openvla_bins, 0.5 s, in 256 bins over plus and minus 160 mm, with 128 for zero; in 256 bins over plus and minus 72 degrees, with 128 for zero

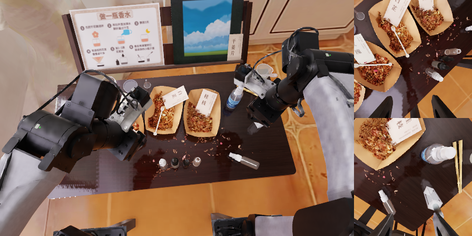R 222 -21 592, -11 25 96, 70 -67 25, 56. L -106 43 534, 32 9 94, 78 53 -32, 54. Camera 701, 0 -36 -93

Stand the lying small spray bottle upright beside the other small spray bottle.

155 119 148 127 136 141 154 217 144 158 132 157 167 146
